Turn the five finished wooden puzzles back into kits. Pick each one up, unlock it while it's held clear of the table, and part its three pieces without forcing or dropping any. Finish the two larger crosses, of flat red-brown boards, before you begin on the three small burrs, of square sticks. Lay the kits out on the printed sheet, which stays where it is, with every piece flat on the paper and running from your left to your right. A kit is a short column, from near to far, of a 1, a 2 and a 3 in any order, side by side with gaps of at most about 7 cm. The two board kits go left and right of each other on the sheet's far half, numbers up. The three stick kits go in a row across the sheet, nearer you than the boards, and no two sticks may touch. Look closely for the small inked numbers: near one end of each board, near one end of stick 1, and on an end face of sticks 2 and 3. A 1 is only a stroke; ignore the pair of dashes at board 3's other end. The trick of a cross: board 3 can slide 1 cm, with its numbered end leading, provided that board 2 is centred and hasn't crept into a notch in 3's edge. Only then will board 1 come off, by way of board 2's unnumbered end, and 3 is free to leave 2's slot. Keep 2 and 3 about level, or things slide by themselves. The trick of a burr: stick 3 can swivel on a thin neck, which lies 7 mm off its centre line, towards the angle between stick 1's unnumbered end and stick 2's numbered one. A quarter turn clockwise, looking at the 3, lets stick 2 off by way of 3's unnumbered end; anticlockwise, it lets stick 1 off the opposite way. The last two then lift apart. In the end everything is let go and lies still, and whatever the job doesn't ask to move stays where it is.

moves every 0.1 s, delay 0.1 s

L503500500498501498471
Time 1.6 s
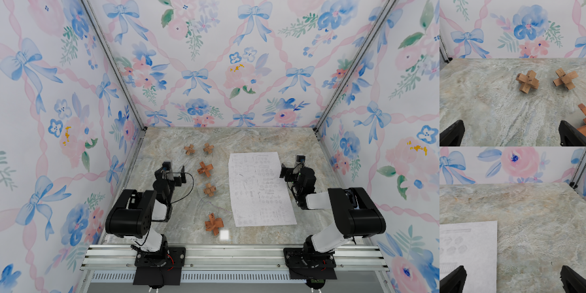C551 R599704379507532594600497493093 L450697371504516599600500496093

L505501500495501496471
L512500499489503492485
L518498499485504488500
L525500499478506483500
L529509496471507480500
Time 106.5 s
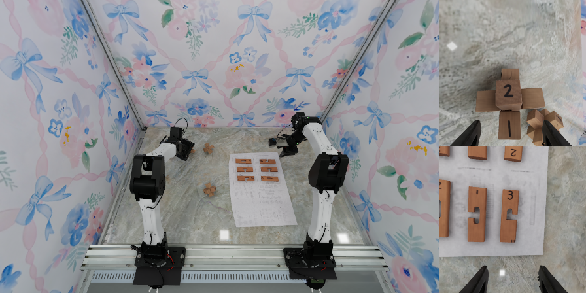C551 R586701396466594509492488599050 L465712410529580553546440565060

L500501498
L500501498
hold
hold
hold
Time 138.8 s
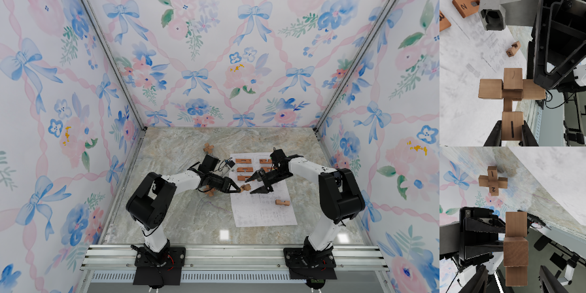C551 R536694341410538479541559431051 L528698338588543481529419449018

R499503498
R499502497
R499502497
R499502497
R499501498
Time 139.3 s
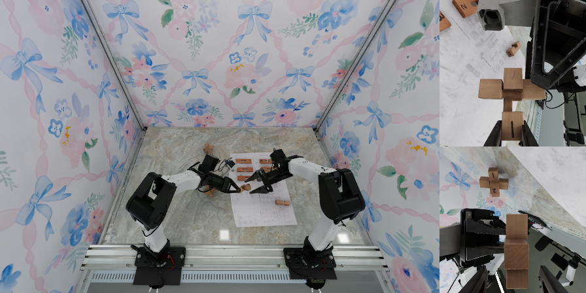C551 R536695341409537480540559430051 L528698338588543481529419449018

hold
hold
hold
R500501500501500500465
R500501500500500500465
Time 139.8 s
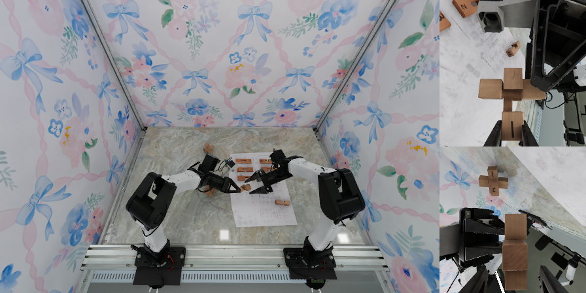C551 R536695341409537479540559430044 L528698338588543481529419449018

R500500499500500500481
hold
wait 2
R500500500501500500491
R500500500501500500491
R500500500500500500491
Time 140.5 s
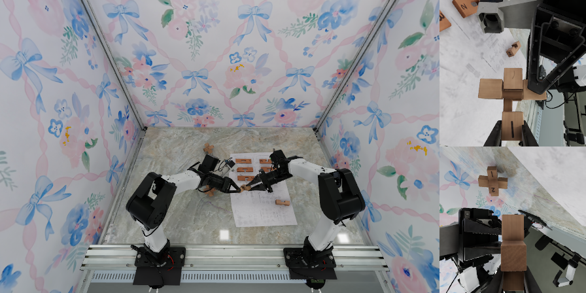C551 R536695341409537480540559430018 L528698338588543481529419449018

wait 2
R499498503
R498497505
R498496505
R497495507
R496495508
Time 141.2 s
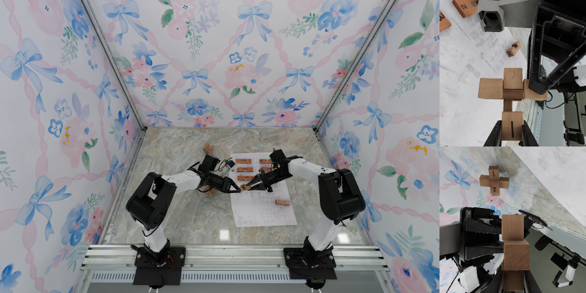C551 R535694341409537480540560431018 L528698338588543481529419449018

R497496507
R497496507
R497497508
R497498507
R496498508
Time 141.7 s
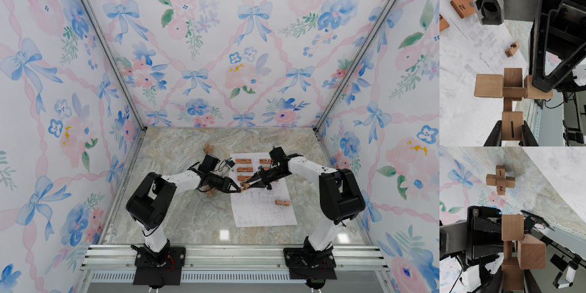C551 R534692343409537481540561432018 L528698338588542481528419449018

R496499507497500500490
R497500507497500500490
R498503505497500499490
R499504504496500499490
R499505503496500499490
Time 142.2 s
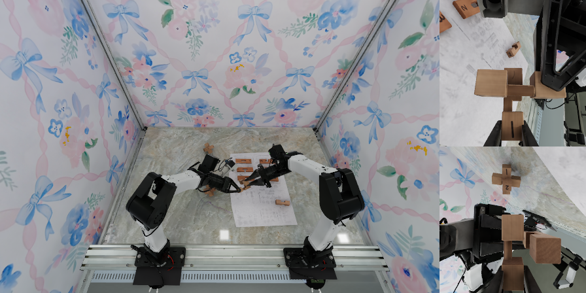C551 R534690344409537481539562432018 L528698339588543482529419449018

R499505503497500499490
R499505503497500499490
R499504503
R499502502
hold
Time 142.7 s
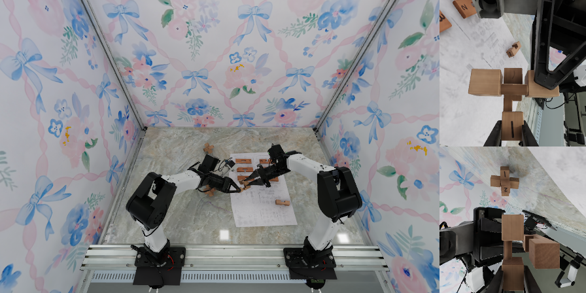C551 R533691345409537480540560431018 L528698339588543481529419449018

hold
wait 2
R499498503
R498495506
R501490511510498500490
R506487514519496499490
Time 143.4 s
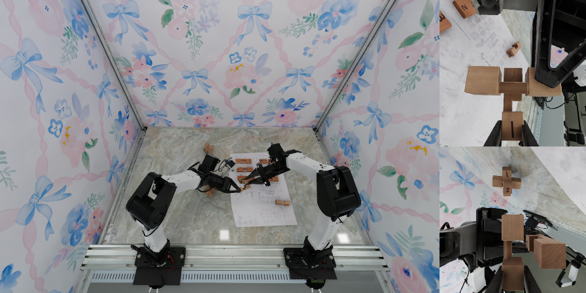C551 R533690347409537480540560431018 L528698339588543481529419449018

R519487514535491496490
R530489512548487493490
R543494509557481490490 L508499497504502501490
R549495505563476488490 L516498494509504502490
R551499502566470486490 L534496489520508505490
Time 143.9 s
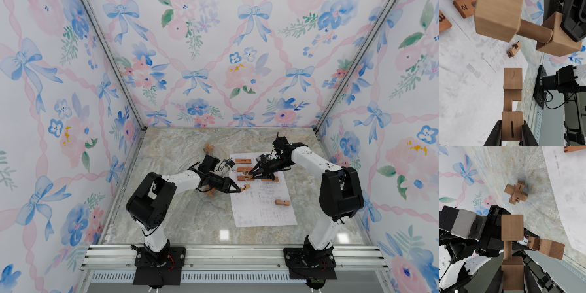C551 R540686352413548487549581468018 L528698338588544482529419449018

R552505499565466484490 L550494484531513507490
R553513497563461482490 L562497482540516508490
R555520496560457479490 L564504483545516508490
R556529492556453477490 L562516486547515508490
R558535488552450476490 L560523488548515508490
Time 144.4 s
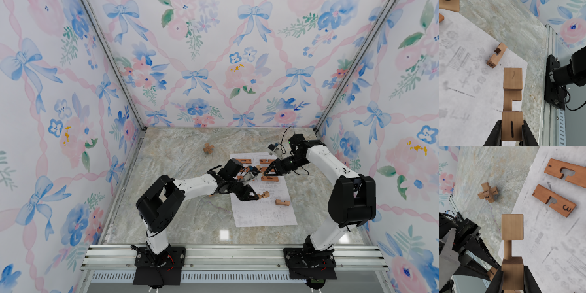C551 R559689353426568499559565548018 L550698328581556482520446418018

R559542486548447475490 L559527491547515506490
R559545486545444474490 L559526494547515503490
R554548487539445476490 L549526498540512502490
R550549489534448478490 L540526501533510501490
R538546493524459483490 L526523507523505501490
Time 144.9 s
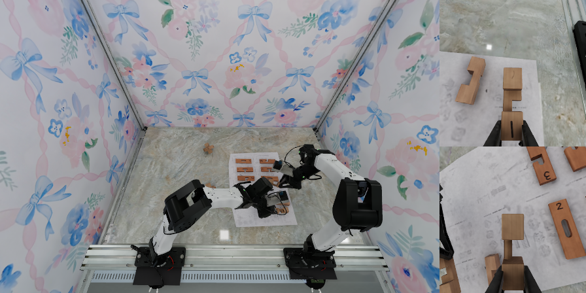C551 R578706347447585498523517596018 L570713319572569494501490401018

R528543497515470488490 L517521509515503501490
R518537500508481492507 L511515509509501501507
R512535499502489495500 L510511507506501500500
R509526497500494496500 L507509504505500500500
R508518497500497497500 L504511502504500501500
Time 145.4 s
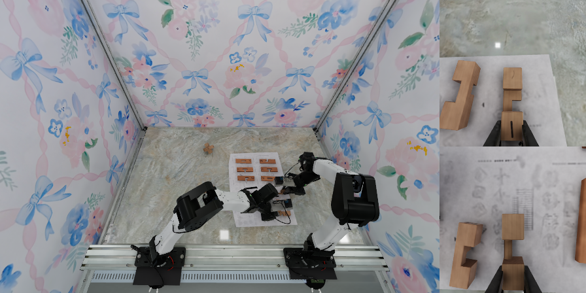C551 R585720346456590495494502600018 L574721320570572499497502400018

R507512496500499497500 L502510501503500502500
R506509494 L501510501503500502500
R506508493498500498509 L501510501503500502509
R506507493498500498500 L501510501503500502500
R506507493498500498500 L501510501503500502500
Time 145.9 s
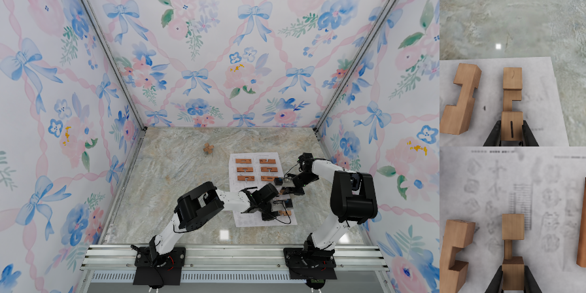C551 R585722348457590496493501600018 L575721320570571499497502400018

R506506493498500498500 L501510501503500502500
R506506493498500498500 L500510500502500503500
R505505494498499498514 L498510500501500503514
R504504494498499497500 L497510499501500503500
R502502496498500498496 L497508497500500503496
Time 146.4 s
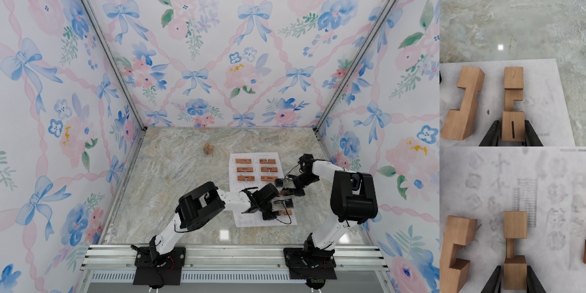C551 R586723346457590495492502600027 L576722322571570501497505400027

R501501499499500499489 L496509496499500503489
R501501498499500499494 L496508497499500503494
R500501496 L495508499500500503500
R500501496 L495508499500500503500
R500500497 L495508499500500503500
R500500497498500500520 L495508499499500503520
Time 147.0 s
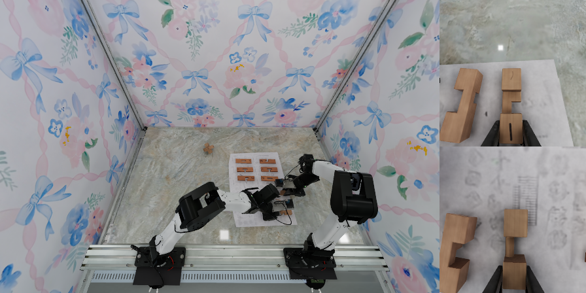C551 R587723347458590496492501600021 L576722321571570501496505400021

R500500497498500500520 L495507499499499503520
R500500500500500500512 L495508496498500503511
R500501505 L495509493497501503500
R500501505 L495508493497501503500
R499501505 L495508493497501503500
R500494506504500500500 L496502493498501502500
R500487506505500500500 L496495493499501501500
R500473507508500499500 L496479494500501498500
R500459507511500499500 L497463494501501495500
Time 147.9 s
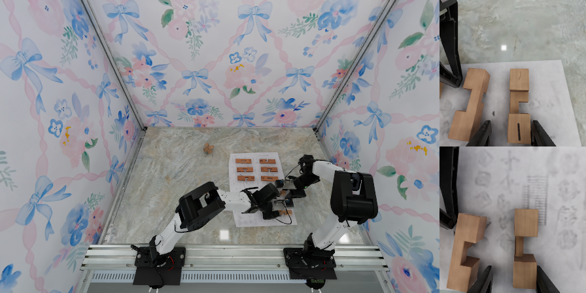C551 R587723344459591492492505600041 L576722323571570504498507400040

R499451508512500500500 L496450494502501492500
R499450509512500502500 L498438496504501489500
R498460509510500502500 L501429500505500486500
R498470507508500503500 L505421504506500483500
R497478507507500503500 L493422510504497485511
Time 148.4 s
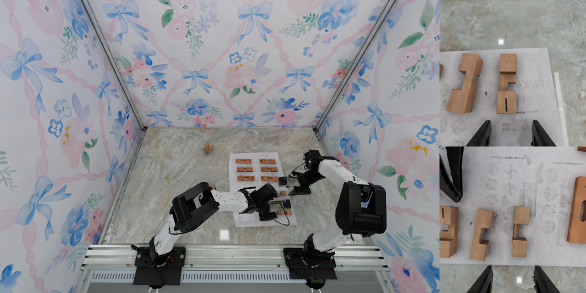C551 R588711344462592499492498600041 L571718320568573502498505400040

R497482510507500503500 L479428515500493488511
R497483512507500503500 L457435521494487494506
R497483513508500503500 L440440531489482498500
R497483513508500503500 L430446534484477500500
R497484513508500503500 L425452531481476502500
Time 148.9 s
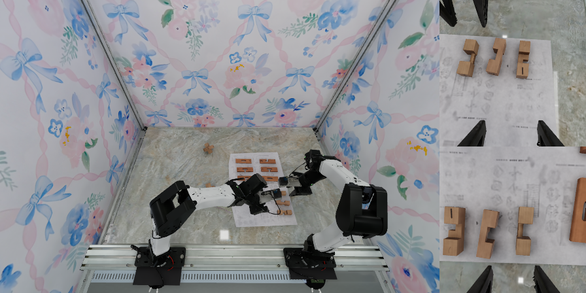C551 R588710343462592498492498600041 L555705325564576506510500401051

R497486511507500503500 L424461526477475502500
R496490508505500503500 L423467523475474502500
R497495504503499502500 L423472523473472501500
R498498502 L424473523472470500500
R499499502 L428474525471468498500
